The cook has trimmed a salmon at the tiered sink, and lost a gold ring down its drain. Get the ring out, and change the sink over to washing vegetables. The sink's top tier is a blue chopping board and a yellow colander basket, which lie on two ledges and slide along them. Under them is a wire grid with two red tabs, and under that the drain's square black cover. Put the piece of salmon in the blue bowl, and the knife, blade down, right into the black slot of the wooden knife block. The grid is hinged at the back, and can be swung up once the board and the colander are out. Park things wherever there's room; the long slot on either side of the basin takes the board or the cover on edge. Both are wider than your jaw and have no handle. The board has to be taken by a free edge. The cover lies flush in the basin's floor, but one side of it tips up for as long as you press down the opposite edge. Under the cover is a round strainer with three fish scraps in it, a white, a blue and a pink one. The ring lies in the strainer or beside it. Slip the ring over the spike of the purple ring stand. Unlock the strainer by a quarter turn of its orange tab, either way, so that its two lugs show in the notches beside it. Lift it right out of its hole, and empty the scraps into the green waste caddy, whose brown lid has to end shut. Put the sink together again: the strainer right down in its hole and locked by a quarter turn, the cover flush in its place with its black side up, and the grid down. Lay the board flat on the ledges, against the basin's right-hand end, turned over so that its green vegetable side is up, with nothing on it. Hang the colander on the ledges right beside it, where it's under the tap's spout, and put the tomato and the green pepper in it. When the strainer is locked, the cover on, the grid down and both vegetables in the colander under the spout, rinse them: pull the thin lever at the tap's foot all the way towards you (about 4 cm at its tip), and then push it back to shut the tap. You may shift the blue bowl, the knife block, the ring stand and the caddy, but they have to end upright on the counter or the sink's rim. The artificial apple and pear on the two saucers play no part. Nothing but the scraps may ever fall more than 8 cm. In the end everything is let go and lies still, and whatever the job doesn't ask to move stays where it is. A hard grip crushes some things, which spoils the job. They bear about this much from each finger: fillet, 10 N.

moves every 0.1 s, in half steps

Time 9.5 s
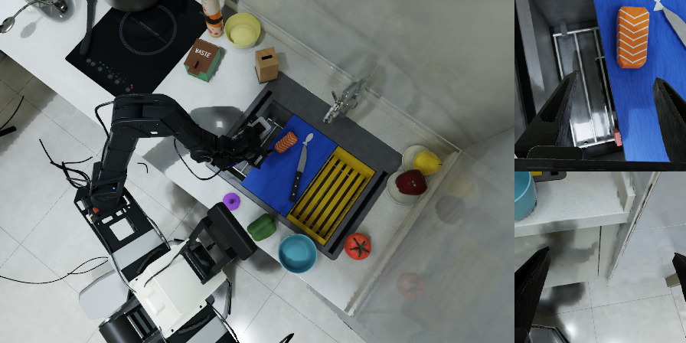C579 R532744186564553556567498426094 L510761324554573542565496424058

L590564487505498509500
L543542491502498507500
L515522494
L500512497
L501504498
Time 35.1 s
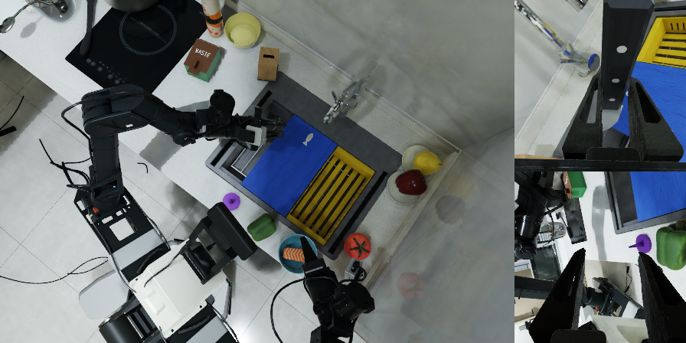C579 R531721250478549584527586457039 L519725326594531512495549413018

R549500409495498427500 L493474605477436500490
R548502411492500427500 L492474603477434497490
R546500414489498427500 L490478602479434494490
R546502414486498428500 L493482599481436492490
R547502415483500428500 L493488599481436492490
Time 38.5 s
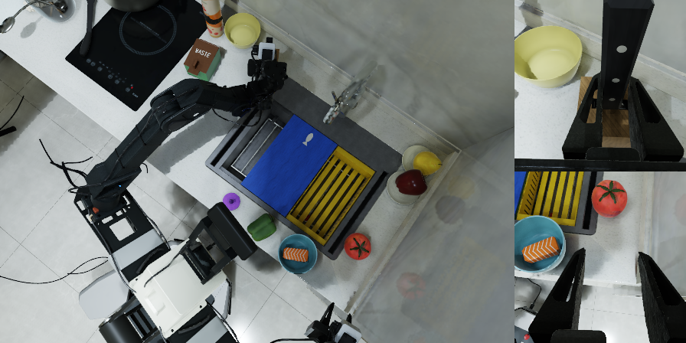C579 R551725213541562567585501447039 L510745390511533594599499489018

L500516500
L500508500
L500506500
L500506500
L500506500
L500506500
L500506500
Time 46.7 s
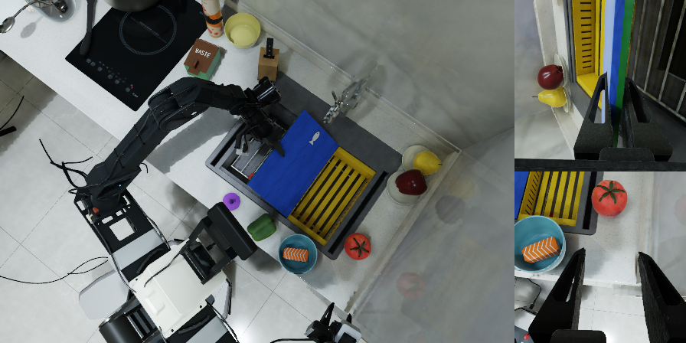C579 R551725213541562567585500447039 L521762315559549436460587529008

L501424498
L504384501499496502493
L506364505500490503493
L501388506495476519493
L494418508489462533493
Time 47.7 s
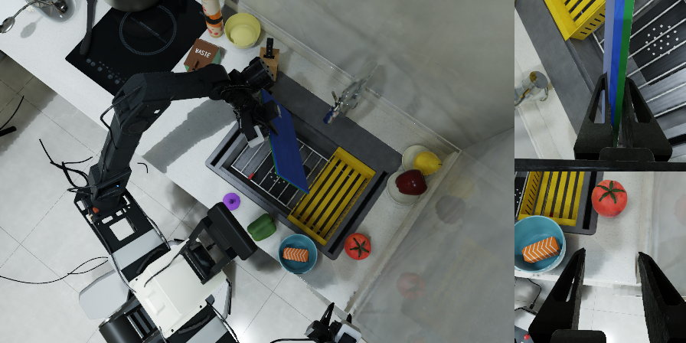C579 R551725213541562567585500447039 L513736324557576469419547465008

L475458521489434527493
L477464520488434524493
L477468520487434523493
L475476518485432519493
L477482520485430519493
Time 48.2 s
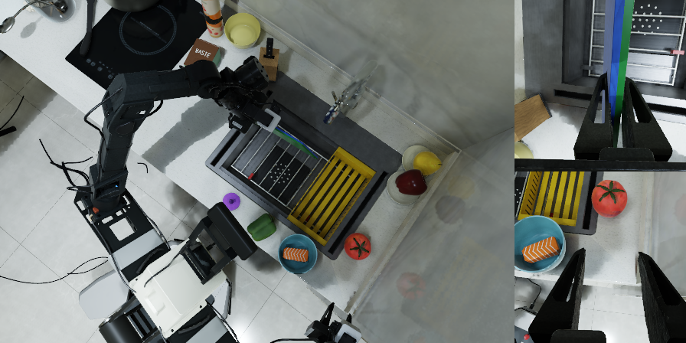C579 R551725213541562567585500447039 L505732330547588493451520415008

L475490518483430518493
L478496518485428516493
L476504517485428516493
L476510517485430516493
L476516517485428516493
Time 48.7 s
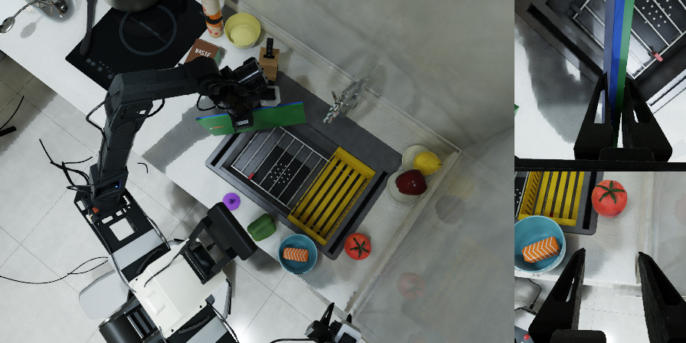C579 R551725213541562567585500447039 L498732335532595507517501402008

L475520518488426516493
L475524518488428516493
L473526522489426517493
L478524521493434515493
L481522518496444512493
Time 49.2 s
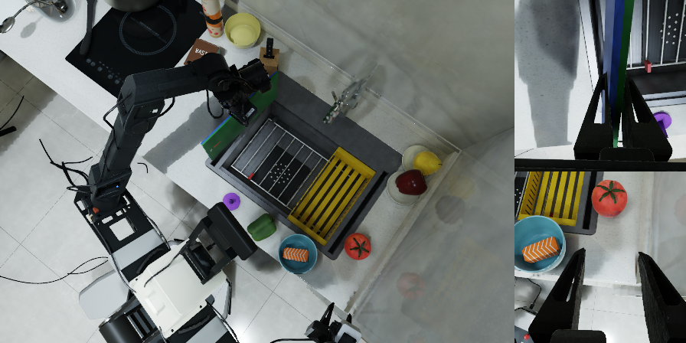C579 R551725213541562567585500447039 L491737340513598512575498434008

L491514508498470506493
L499506504500494503493
L502502501
hold
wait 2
L499504507
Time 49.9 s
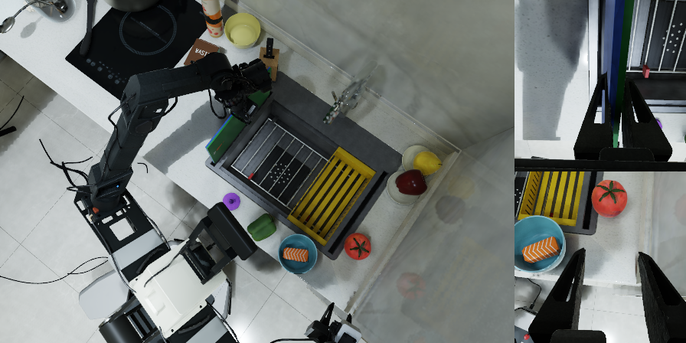C579 R551725213541562567585500447039 L490738341510599512580499440008

L497508513
L497522510
L499536504
L498544499
L498544499
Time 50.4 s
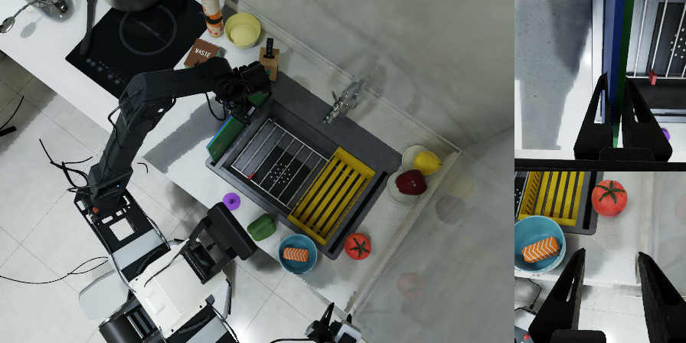C579 R551725213541562567585500447039 L490746342509599512580500440008

L500560500
L500578500
L496586499
L494588498
L497570498
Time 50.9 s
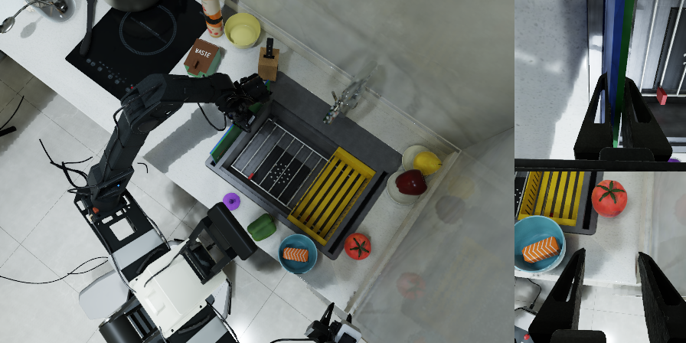C579 R551725213541562567585500447039 L490764343510599513580500440008

L497552498
L501526498
L500510500
hold
hold
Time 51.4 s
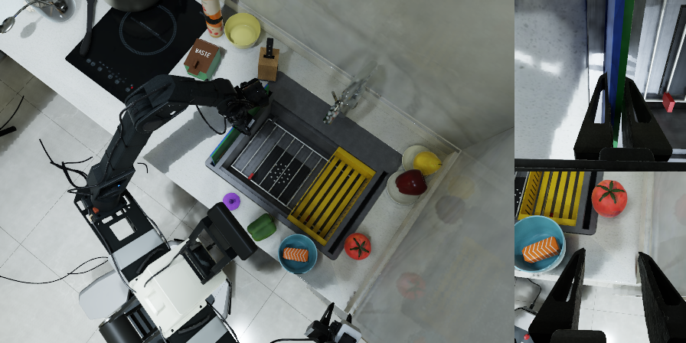C579 R551725213541562567585500447039 L489769342509599512580500440008

hold
hold
L503500500500500500515
L502498501500500500515
L500500500500500500511
hold
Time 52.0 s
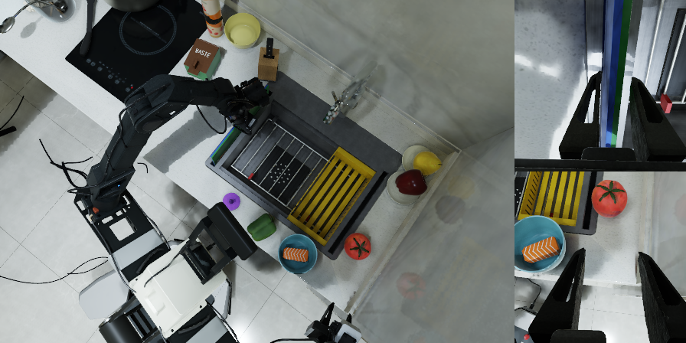C579 R551725213541562567585500447039 L490768343510599513580499440020

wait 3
L498470493
L496438489
L512420482513502500500
L527420473521504499500
L548450449518506494500
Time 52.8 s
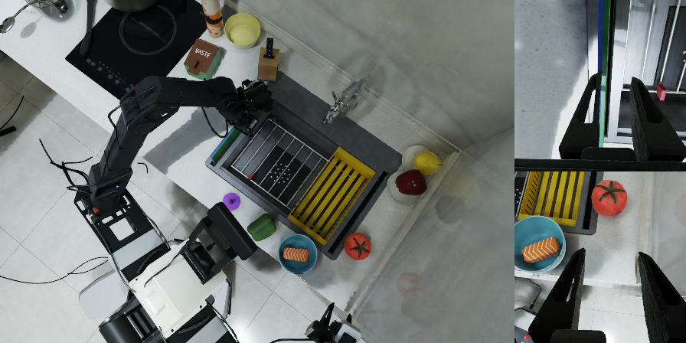C579 R551725213541562567585500447039 L492755339508597522580506440020

L561476439513504490500
L579508420510506487500
L594530408511506486500
L599548402513506487500
L597558401514504488500
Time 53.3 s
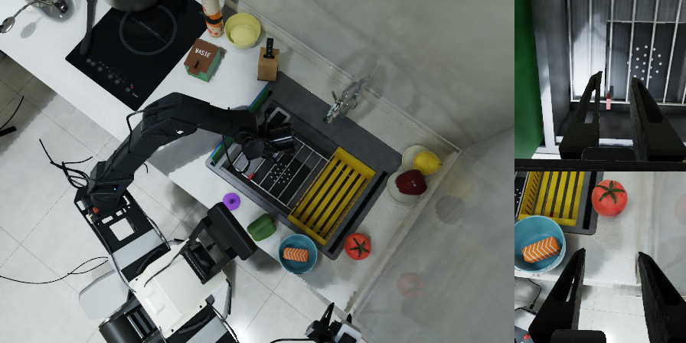C579 R551725213541562567585500447039 L512757321520592534580504440020

L595564400516504490500
L594566396517504488500
L592570394515504484500
L589572395515504484500
L574564411513502487500
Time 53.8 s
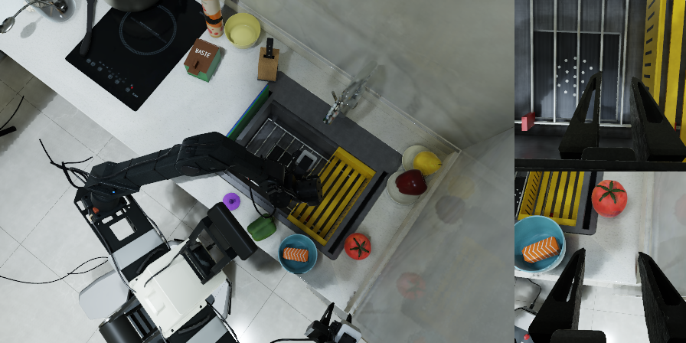C579 R551725213541562567585500447039 L534768300534582547581500441020

L560558422509502489500
L531540455507502495500
L510522477
L501508493
L502498497
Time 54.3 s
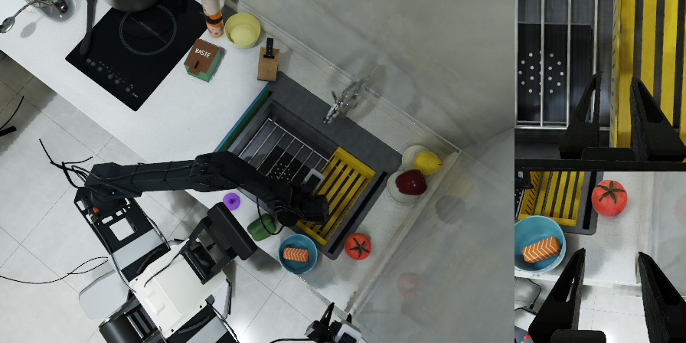C579 R551725213541562567585500447039 L540775293536579549580500440020

L502496497
L502496497
hold
hold
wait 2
L516524512
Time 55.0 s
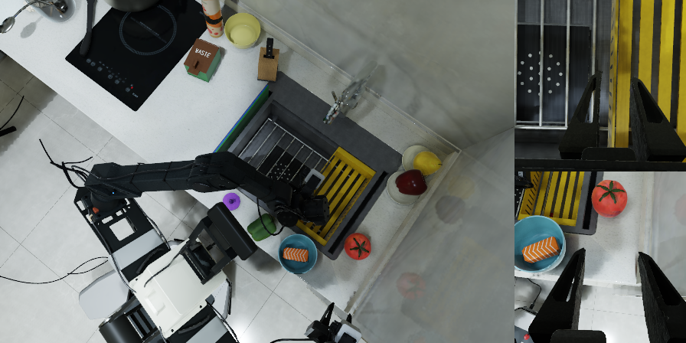C579 R551725213541562567585500447039 L541774292537579549580499440020

L530548524
L531568535
L523576539
L511552522500500503480
L502526507499500502480
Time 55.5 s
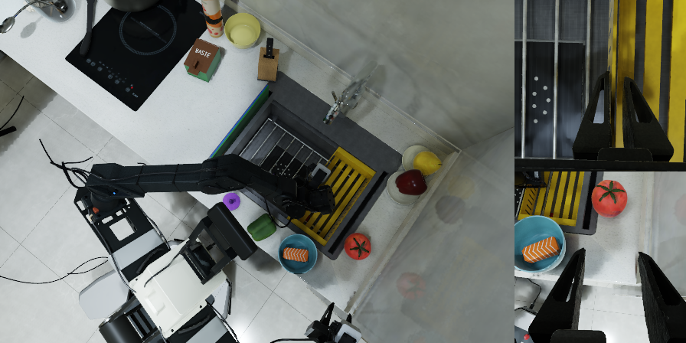C579 R551725213541562567585500447039 L546785299537578550580500440006

L499510502499500502491
hold
hold
hold
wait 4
L501468498
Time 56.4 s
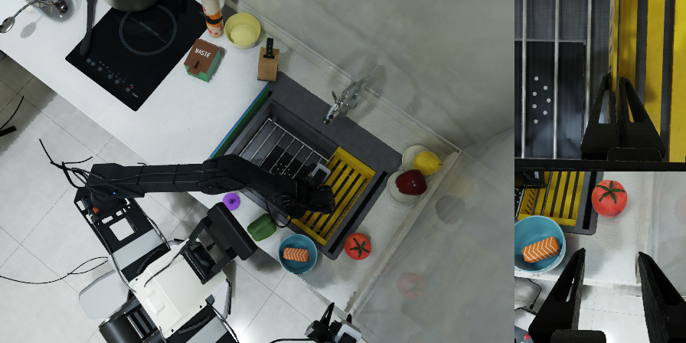C579 R551725213541562567585500447039 L546785299537579549580500440003

L501436498
L499416504
L498404506501498493498
L476398524501498493498
L451394543
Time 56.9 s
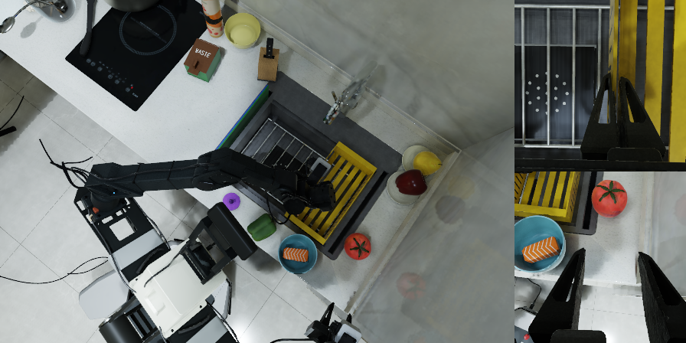C579 R551725213541562567585500447039 L542772300535580548579502439003

L426388554501492496499
L417378562502482491498
L399390560502470491498
L382406555503462492499
L372422549504460495498
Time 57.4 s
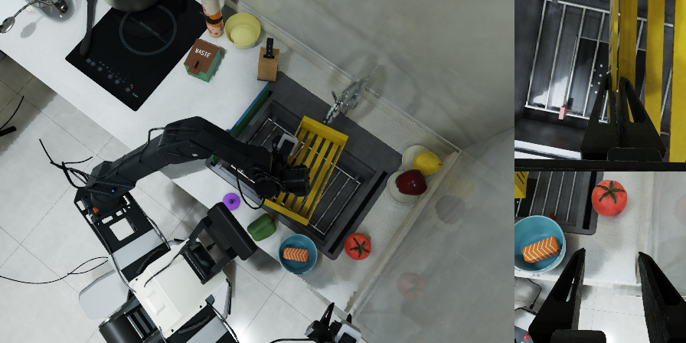C579 R551725213541562567585500447039 L517754311525580554591500459003

L370430545504458498498
L368438543504456498498
L368448541504456498499
L365464535506452499498
L361474533504448501498
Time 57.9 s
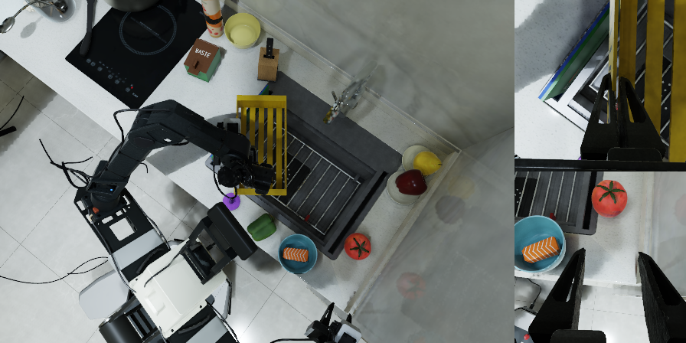C579 R551725213541562567585500447039 L484746319499580560600499503003

L362484528503448502498
L361486530504448501499
L359488533506448502498
L359488533504446501499
L357490532504444501498
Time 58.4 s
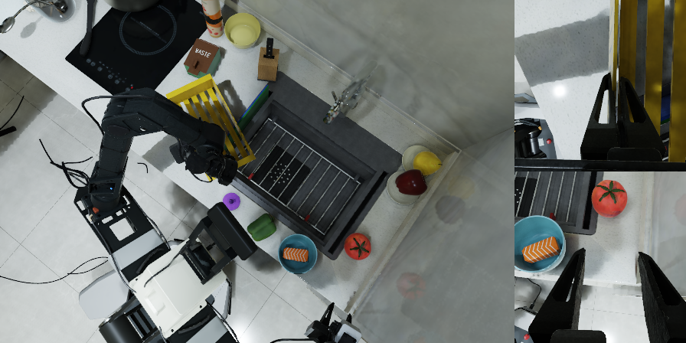C579 R551725213541562567585500447039 L449746324468580551586502551003

L357490532504444498499
L372492529505450497499
L388492526507454495499
L422510517505468497499
L450528514507480498499
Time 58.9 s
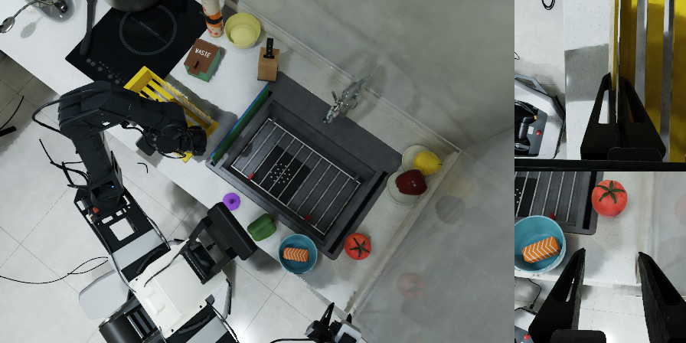C579 R551725213541562567585500447039 L424748328452580536562502579003

L475562508507490498498
L487586507506496499498
L489592504
L488588503502500507498
L489564501502500507499
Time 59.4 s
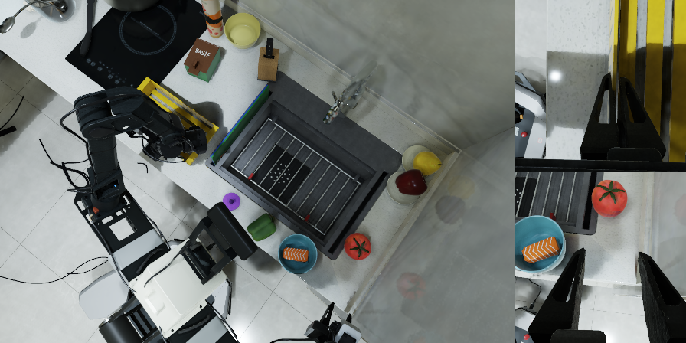C579 R551725213541562567585500447039 L423768328453581535559499580003

L489544501502500507499
L492520504503502505523
L492508504503500505523
L492500504502500504515
L493498505
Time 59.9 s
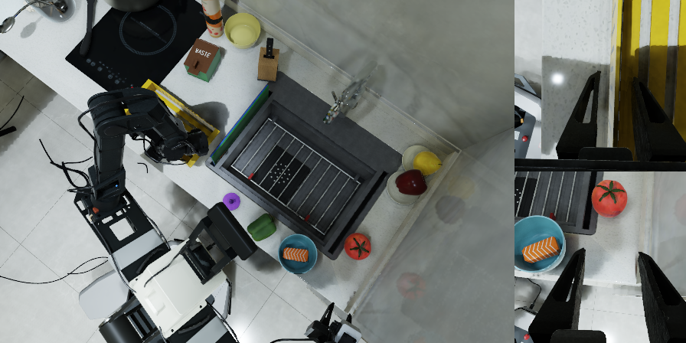C579 R551725213541562567585500447039 L423772328452580535559500580023

L495498503
L496498505
L498498503
hold
hold
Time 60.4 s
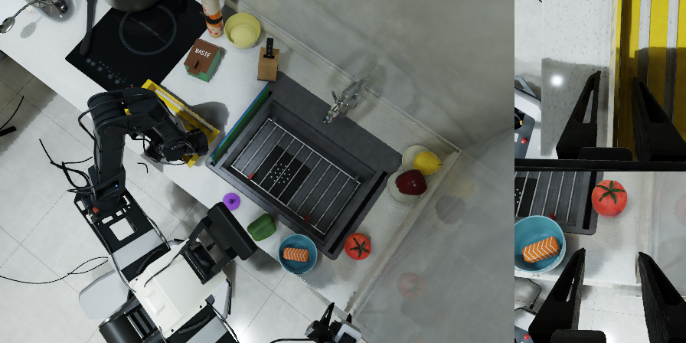C579 R551725213541562567585500447039 L422772329451580536559500580023

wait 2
L516474490
L532448477
L561436469481518505505
L576436466466534511505
L592454468459544500500
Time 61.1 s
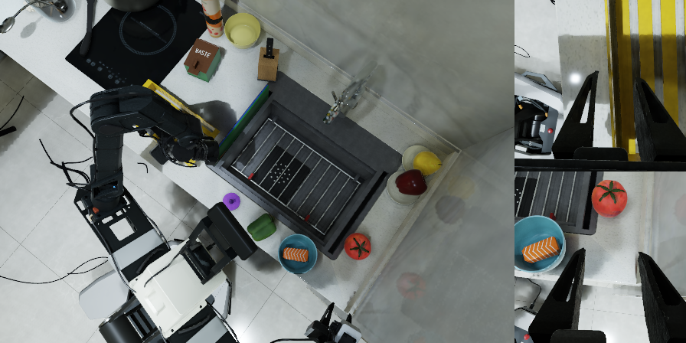C579 R551725213541562567585500447039 L433759323451582531570515570026

L599472472453550491500
L612478472456548478500
L623478470461546469500
L630480465462548467500
L631484464464548469500
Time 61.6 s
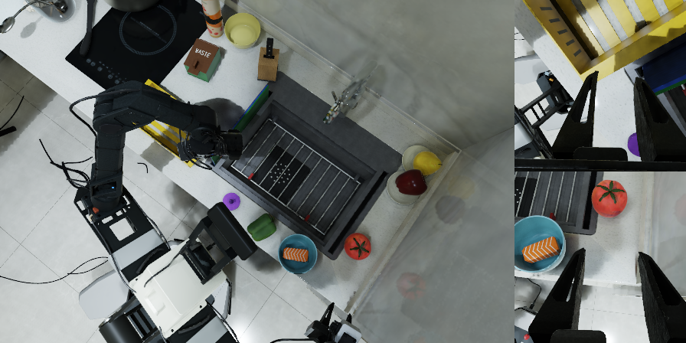C579 R551725213541562567585500447039 L461754315480597513596517524026

L623504465466550475500
L613522467471552482500
L598554470479556488500
L589580471482560491500
L572608473485560496500
